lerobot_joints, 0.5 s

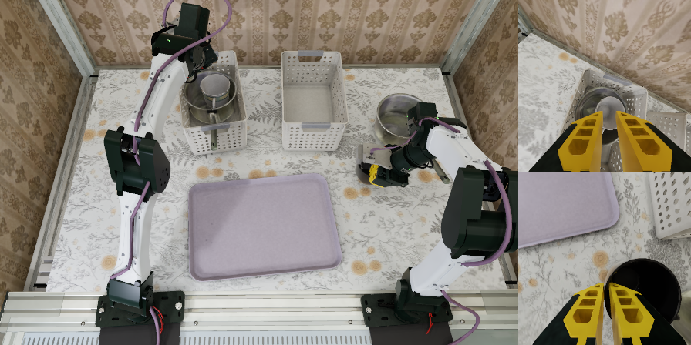R joints -9 97 65 -56 -26 -88, 306 -258 82, 7 44 -90, 99 -12 2, 6. L joints -18 134 140 -56 -14 -40, 583 194 209, 66 8 -75, 41 -87 27, 17. Camera -161 28 956, 48 0 -88, 0 -100 0
{"right_j1.pos": -8.5, "right_j2.pos": 96.7, "right_j3.pos": 65.1, "right_j4.pos": -56.0, "right_j5.pos": -26.4, "right_j6.pos": -87.6, "right_grip.pos": 7, "left_j1.pos": -17.9, "left_j2.pos": 133.7, "left_j3.pos": 139.7, "left_j4.pos": -55.8, "left_j5.pos": -13.8, "left_j6.pos": -40.3, "left_grip.pos": 18}

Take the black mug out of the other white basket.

{"right_j1.pos": -9.1, "right_j2.pos": 98.3, "right_j3.pos": 63.9, "right_j4.pos": -52.2, "right_j5.pos": -27.1, "right_j6.pos": -88.6, "right_grip.pos": 0, "left_j1.pos": -17.9, "left_j2.pos": 133.7, "left_j3.pos": 139.7, "left_j4.pos": -55.8, "left_j5.pos": -13.8, "left_j6.pos": -40.3, "left_grip.pos": 17}
